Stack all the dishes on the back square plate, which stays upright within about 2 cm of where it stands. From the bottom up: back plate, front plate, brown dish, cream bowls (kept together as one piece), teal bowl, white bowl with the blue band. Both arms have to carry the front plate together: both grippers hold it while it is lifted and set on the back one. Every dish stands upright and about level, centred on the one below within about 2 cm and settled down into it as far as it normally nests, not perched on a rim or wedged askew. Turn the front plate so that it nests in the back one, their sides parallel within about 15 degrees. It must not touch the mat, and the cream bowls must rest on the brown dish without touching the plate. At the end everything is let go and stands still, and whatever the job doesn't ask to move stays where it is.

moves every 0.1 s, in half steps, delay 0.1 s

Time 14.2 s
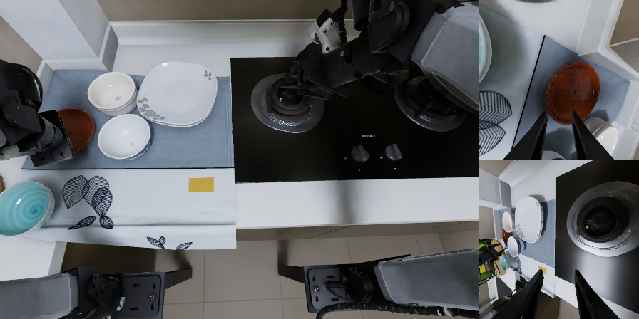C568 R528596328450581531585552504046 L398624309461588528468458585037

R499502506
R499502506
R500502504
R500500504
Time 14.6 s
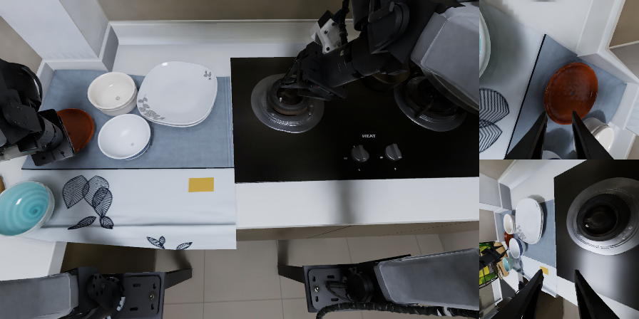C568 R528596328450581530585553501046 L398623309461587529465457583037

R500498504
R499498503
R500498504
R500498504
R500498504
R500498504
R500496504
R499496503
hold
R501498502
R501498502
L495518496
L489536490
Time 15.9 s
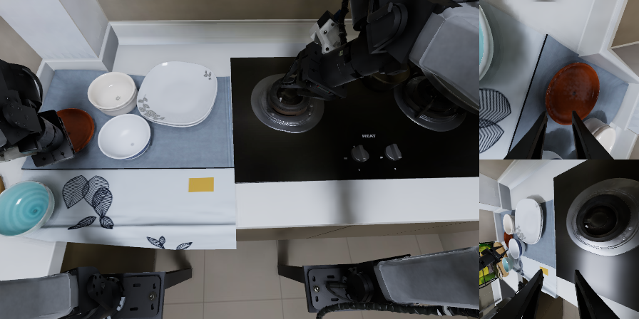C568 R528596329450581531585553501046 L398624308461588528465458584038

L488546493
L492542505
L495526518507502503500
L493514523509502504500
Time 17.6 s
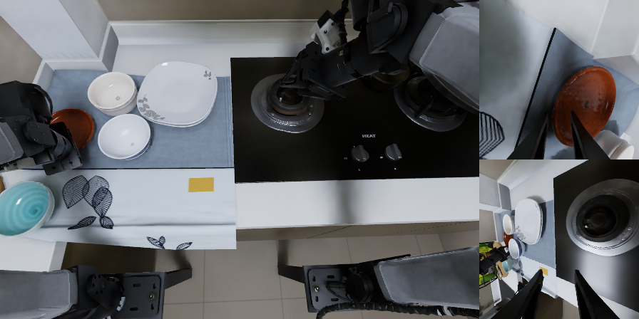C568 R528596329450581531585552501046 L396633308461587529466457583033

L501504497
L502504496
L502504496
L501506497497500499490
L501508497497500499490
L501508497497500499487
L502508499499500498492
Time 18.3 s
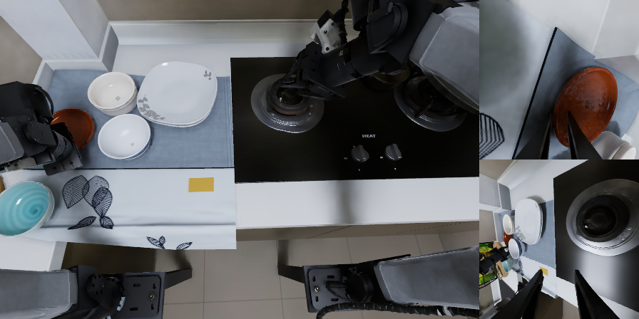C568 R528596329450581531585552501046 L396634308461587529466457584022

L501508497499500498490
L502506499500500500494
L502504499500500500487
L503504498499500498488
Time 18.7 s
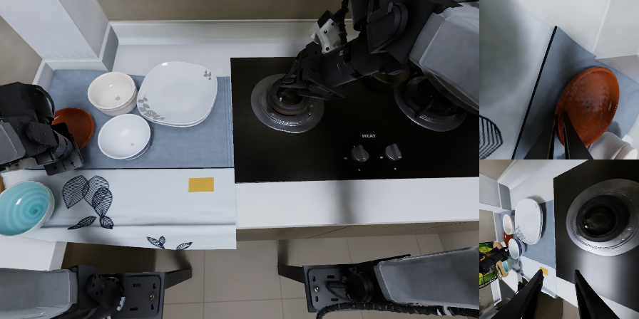C568 R528596329450581531585552501046 L396634308461587529466457583013

L501504494497500499489
L504504491496500498489
L504506491
L505494492
L507480493
L508442495512502504490
L508404495525502510490
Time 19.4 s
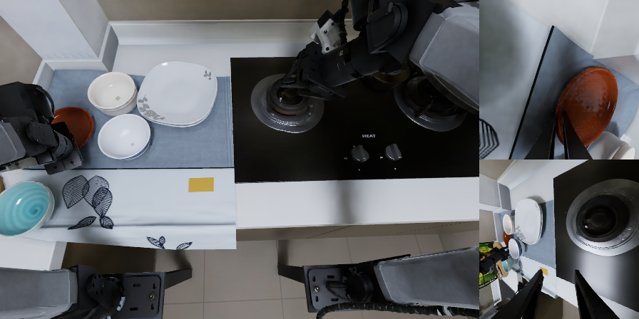C568 R528596329450581531585552501046 L396634309460587530466456583012

L508370497525508510490
L509354506519514507491
L526364533516520506492
L544376550516524506492
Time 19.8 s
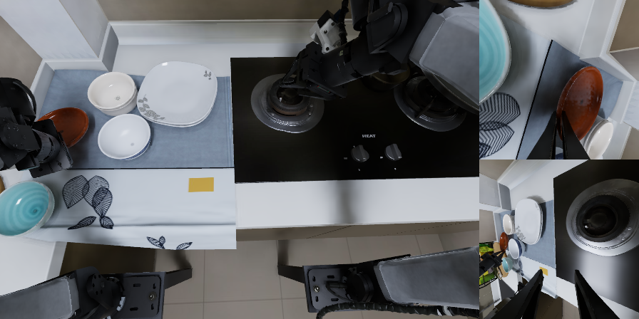C568 R528596329450581531585552501046 L398621305461585535469452582009

L578410559515526505492
L599436563514524503492
L608444569517522504492
L604444574519516504492
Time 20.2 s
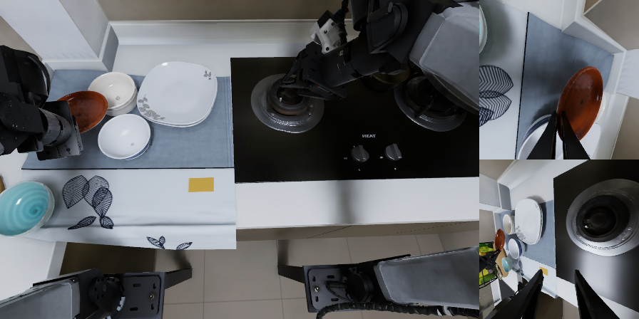C568 R528596329450581531585552501046 L413613311468586540484453587009

L598444580520512506492
L598444583522508505492
L599442584522508505492
L601442585524508504492
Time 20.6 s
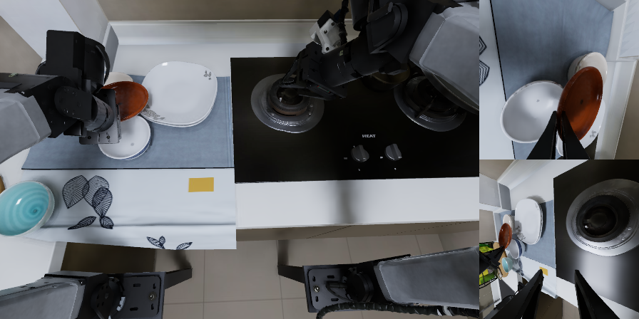C568 R528596329450581531585552501046 L433613319474586543497455589009

L601446585523510502492
L602448582523510499492
L586468576523508499492
L572488568523508499492
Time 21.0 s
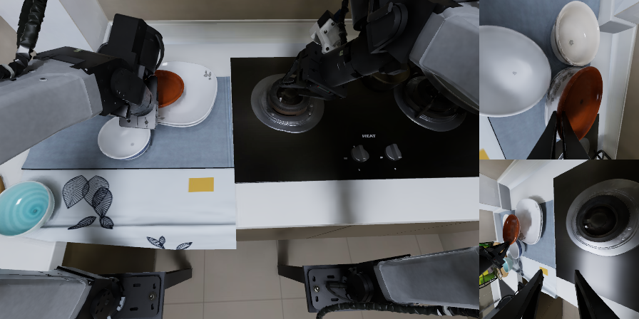C568 R528596329450581531585552501046 L451613328479586546507454589009

L541512557523504499492
L522524553525502498492
L508510547527500497492
L506496543525500498492
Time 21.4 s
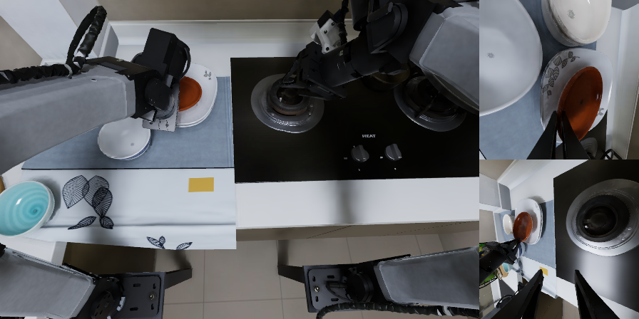C568 R528596329450581531585552501046 L457622330481587546512456589009

L507470548527500497492
L506464543524498497492
L505464537522498498492
L504464536519498497492
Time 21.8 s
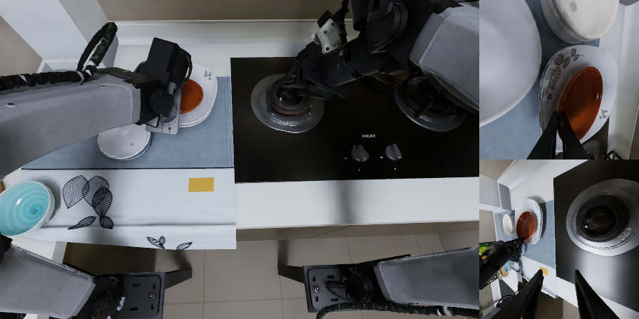C568 R528596329450581531585552501046 L458624331482586548512453588009

L503466534519498497492
L504464533518498498492
L505466530518498498492
L502470525514498500492
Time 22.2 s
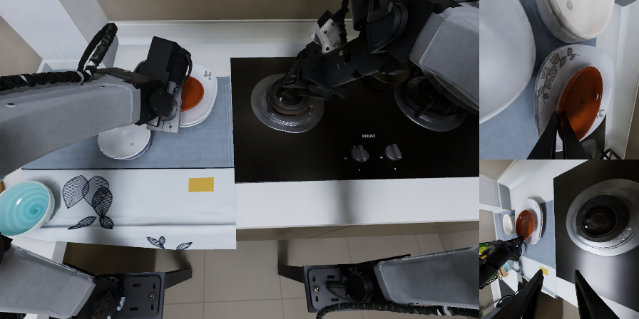C568 R528596329450581531585552501046 L458623333482584551512451586009

L500472519512498500492
L500476514509500499492
L501480509506500498492
L502484506
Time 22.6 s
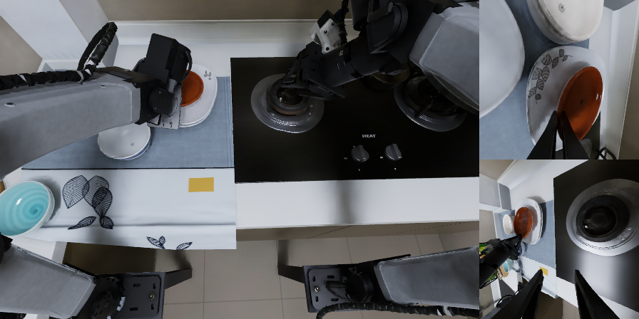C568 R528596329450581531585552501046 L458622335482582554512447584009

L501488502
L500490500
L499494498
hold
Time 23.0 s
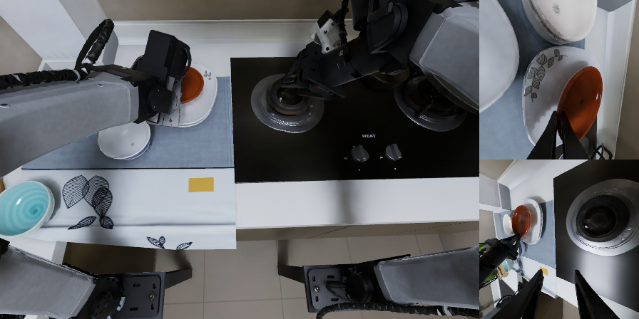C568 R528596329450581531585552501046 L459620336482581556511446583009

L501504497
L501504497
L501504497
L499504498
L499504498
L499504498
L501504497
L501504497
L501504497
L500516493514494503492
L501528490528486503492
L498542489527482504492
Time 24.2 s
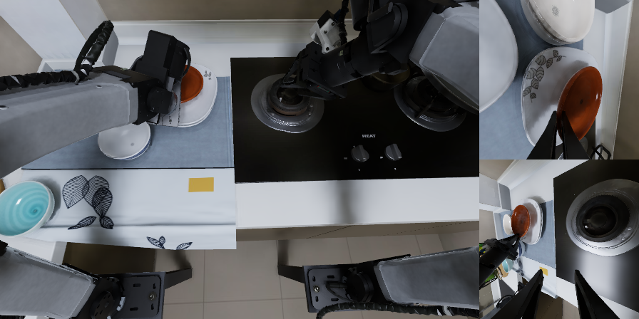C568 R528596329450581531585552501046 L458621335481580557511444582009

L506536501522480500492
L505522518519482497492
L501530516513484499492
L498538504504490500492
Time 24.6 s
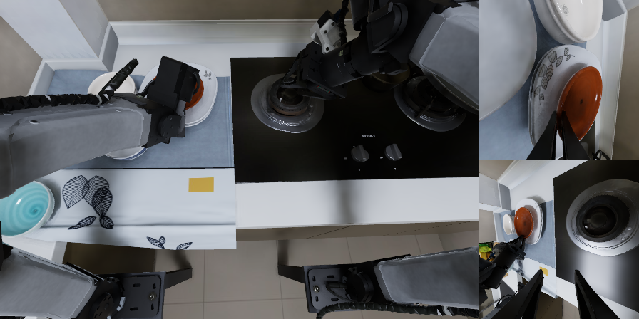C568 R528596329450581531585552501046 L459625334477574563507437577009

L497540495500494500492
L497540488496496500492
L498540485494496502492
L498530485494496502514
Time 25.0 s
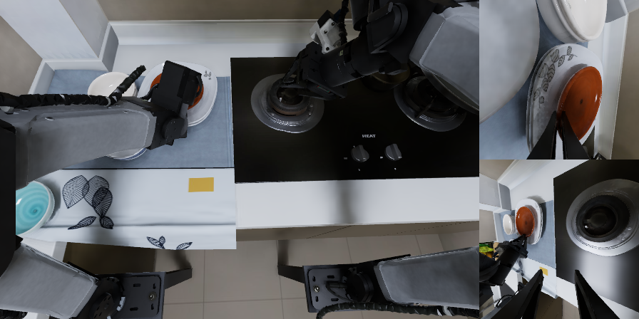C568 R528596329450581531585552501046 L459627335476573564506436576009

L498518482496496500514
L498512482496496500516
L497508481496498500505
L497488476494498502511
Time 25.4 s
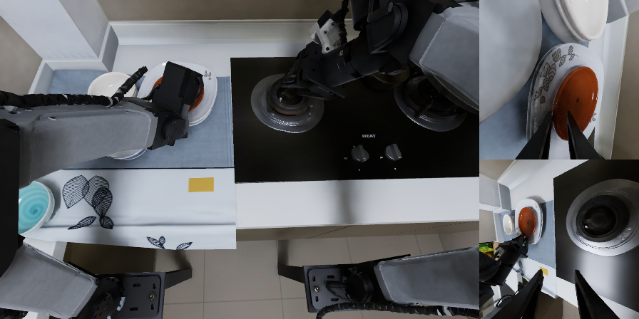C568 R528596329450581531585552501046 L459627335475573564505435576023

L496470472494498502509
L486440474489500502507
L478418481485502502500
L444420490472510504500
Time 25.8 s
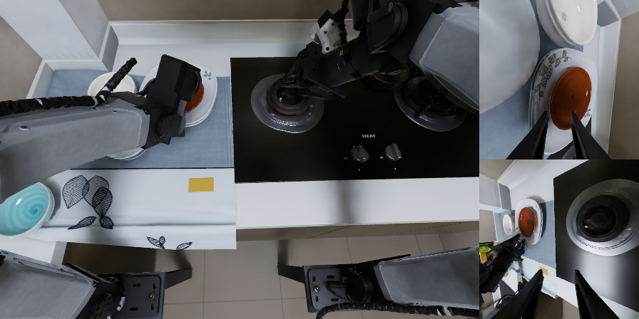C568 R528596329450581531585552501046 L459619333475573564505435576035

L414438491457518506500
L377484486440526510500
L366520479430534509500
L369550477426540507496
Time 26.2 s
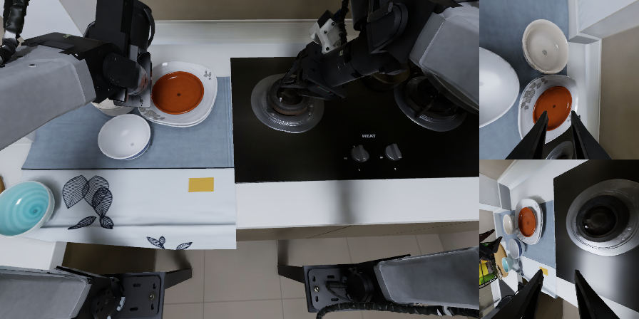C568 R528596329450581531585552501046 L442603338474578557508443582035

L376574480422542504500
L405590477429540500500
L431594477441538497500
L469580474456530495500
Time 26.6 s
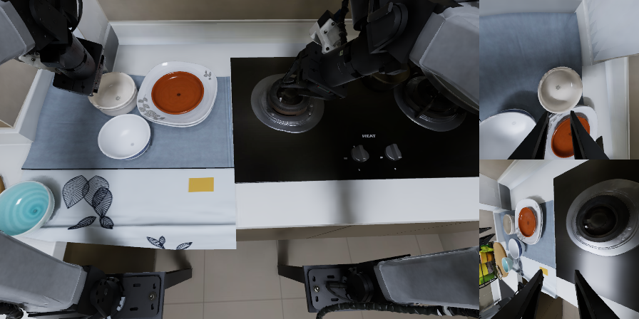C568 R528596329450581531585552501046 L418608339475590535520470593032

L493564478470522493500
L508542486480516494500
L510532489487510494500
L512528492488506493500
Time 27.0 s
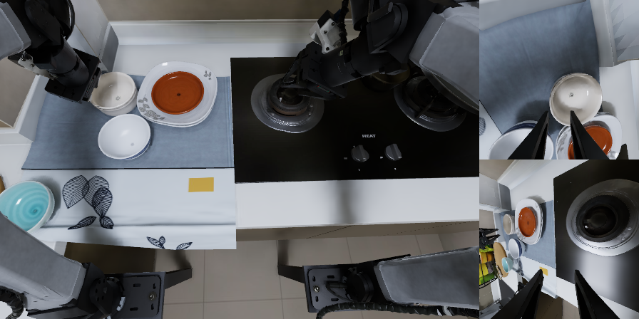C568 R528596329450581531585552501046 L415614337478594526529481594032

L511530491488504493500
L509530492490502492500
L509530492490502492500
L509526492491502494500
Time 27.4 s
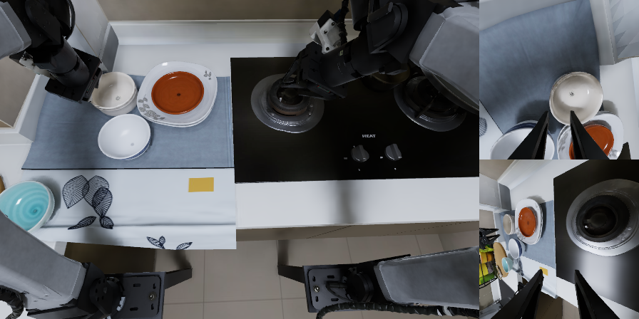C568 R528596329450581531585552501046 L415614337479595525530482594032

L506516494493500497500
L502506496
hold
hold
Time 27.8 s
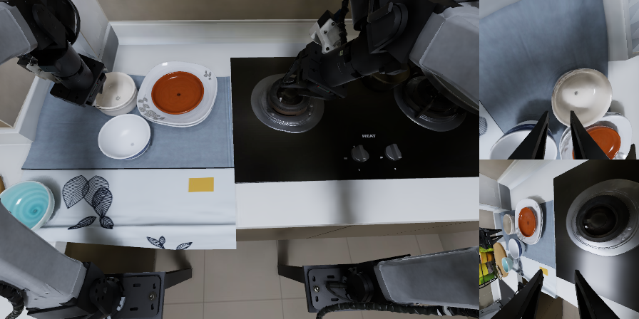C568 R528596329450581531585552501046 L416617336481596522531485594032

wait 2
L495522503
L490544504
L492562503
L493572497
L494558499
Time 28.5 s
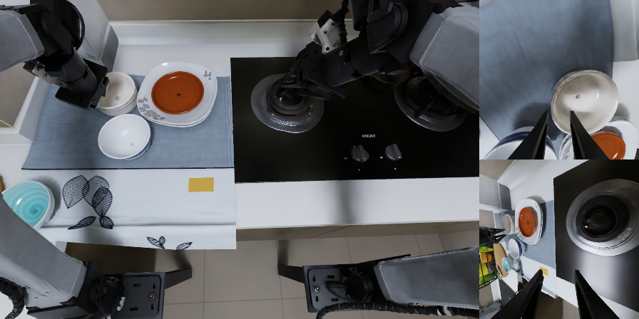C568 R528596329450581531585552501046 L416622337481596521530485594032

L495538503
L494518506504500500492
L494512502504500500492
L496512498502500499495
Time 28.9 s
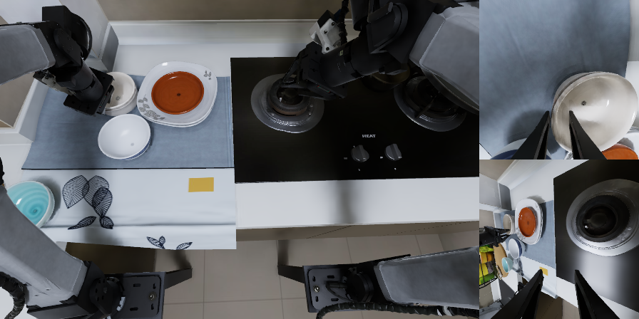C568 R528596329450581531585552501046 L416627337481596522530485594027

L497512495
L498510494
L497512492
L498510494498500501476
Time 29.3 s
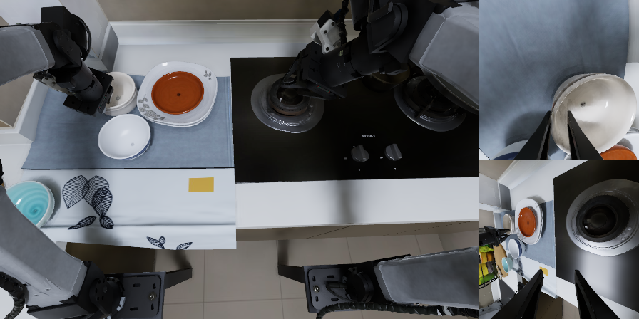C568 R528596329450581531585552501046 L415628337482596522530484594025

L498504497498500501476
L499500503501502502491
L499498503501500502492
L498498501501500502492
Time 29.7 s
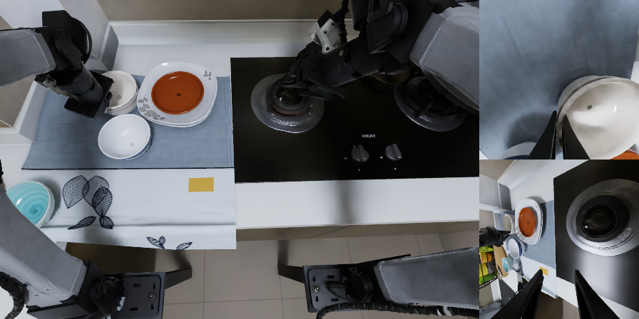C568 R528596329450581531585552501046 L415629336482596521530485594009

L498498501501500502492
L497484502
L494472502
L494430502
L494390502501504502492
L510350512506510501492
L529324524513516501492
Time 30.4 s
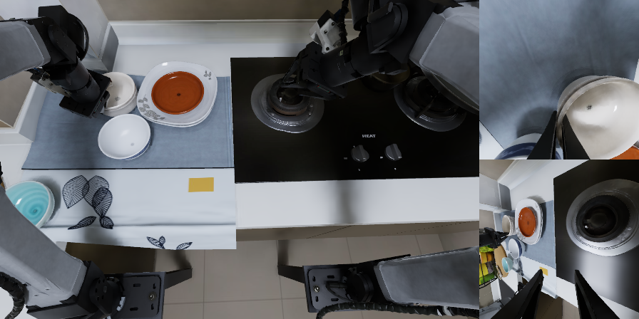C568 R528596329450581531585552501046 L415625334483597516531490594009

L561336521513522501492
L587354511513528501492
L619404505510530501492
L631442504509530499492
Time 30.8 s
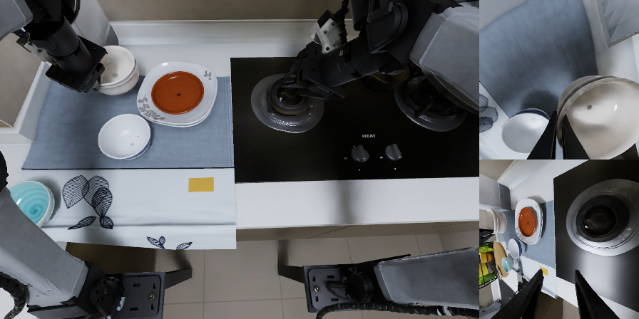C568 R528596329450581531585552501046 L423608338484597519541489590009

L630478510511526498492
L622498517515524498492
L600524519515516498492
L582538524517512496492
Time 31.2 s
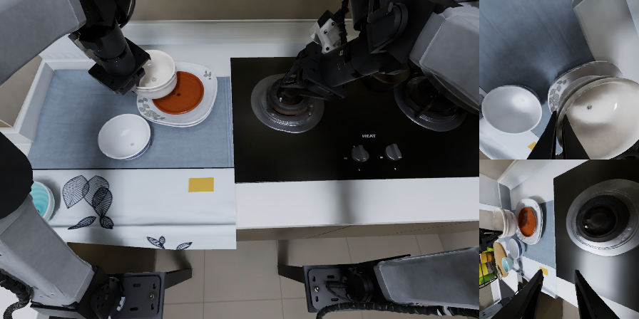C568 R528596329450581531585552501046 L444611337488597519557491581009

L551524532518504495492
L531510535518500495492
L515490535518496495492
L510478531519494497492
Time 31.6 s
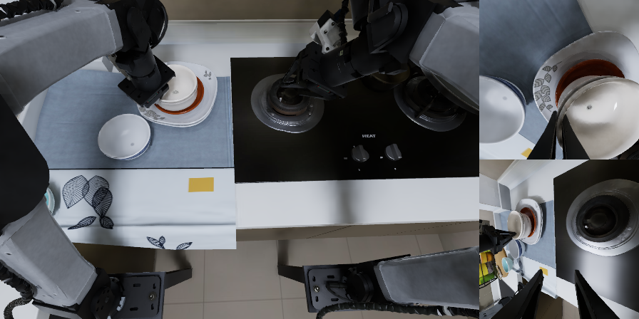C568 R528596329450581531585552501046 L452618336489598519563492577009

L508474528517494496492
L505474523515496498492
L504474521513496499492
L504474521513496499492
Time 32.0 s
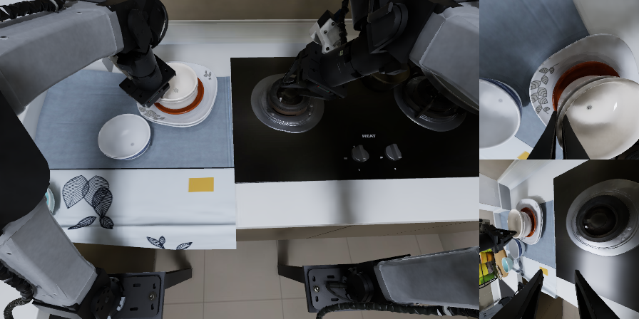C568 R528596329450581531585552501046 L452619338489597522562489578009

L503474519511496498492
L501476516511496498492
L501476513509498499492
L501478513507498500492
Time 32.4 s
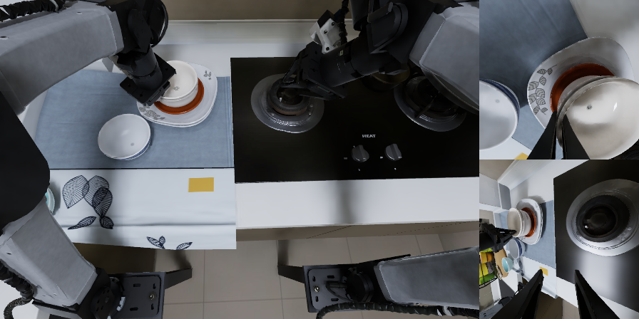C568 R528596329450581531585552501046 L452619339490597523561487579009

L502478511507500500492
L500482507
L500488500
L501492497
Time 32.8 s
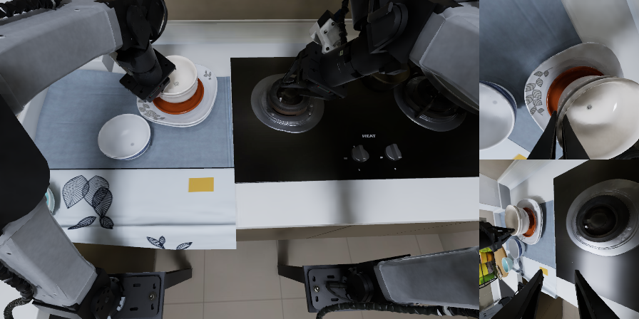C568 R528596329450581531585552501046 L452617341490596526560485579009

L501492497
L501494497
hold
hold
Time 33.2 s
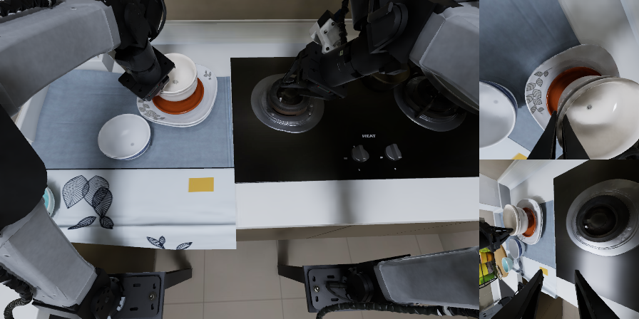C568 R528596329450581531585552501046 L452616341490596527560484578009

L501504497
L501504497
L501504497
L501504497
L501504497
L498504497
L498504497
L491512496494500502492
L481520496489500502492
L481530496491500501492
L487536499494500502492
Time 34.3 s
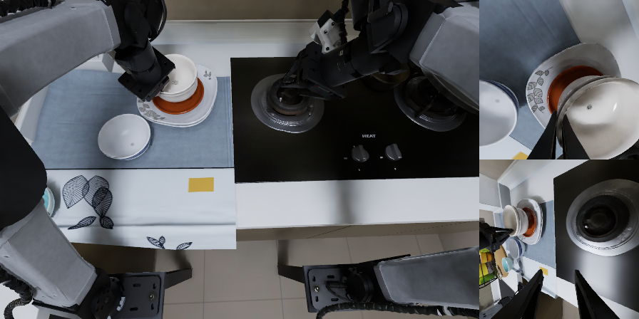C568 R528596329450581531585552501046 L452616340490596526561485578009

L489542502
L494546502
L494546499493500500492
L493546500493500500492
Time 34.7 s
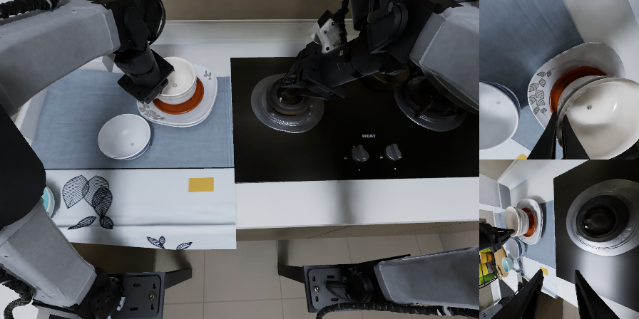C568 R528596329450581531585552501046 L452617340489596526561486578009

L492550495491500501492
L492556491487500501492
L492552491487500501524
L492548495488498500524
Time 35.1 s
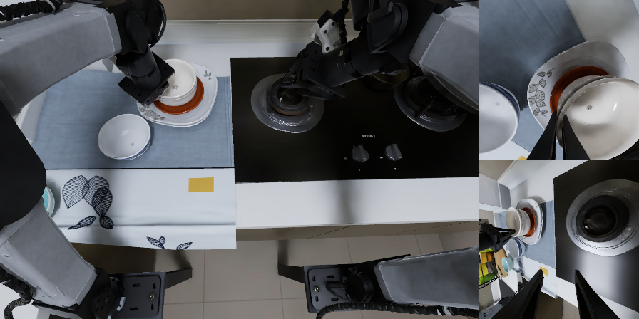C568 R528596329450581531585552501046 L451619340489596525561486578011

L493544493489498502519
L492544488487498501500
L492546484485498502500
L491546482484498501500
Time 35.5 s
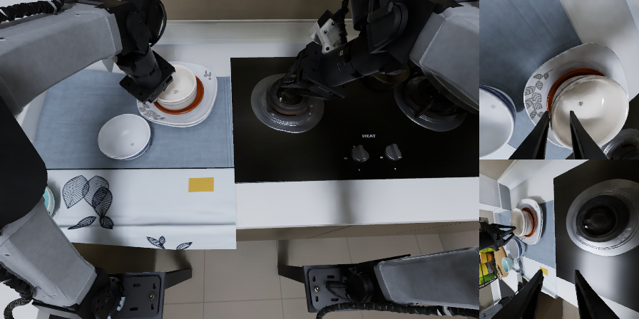C568 R528596329450581531585552501046 L452619341490596527561485578031

L491540482484498501500
L491526482487500501500
L495490482489500502500
L498458485493500500500
